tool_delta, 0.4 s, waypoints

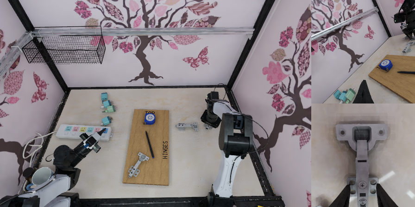R 313 863 551, 14 97 20, 82 0 -58, 42. L -241 676 399, 64 -9 76, 69 51 -51, 0. Camera 883, -1 77 63, 100 1 0

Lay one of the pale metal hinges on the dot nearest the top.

R500499502500500499495 L500500500
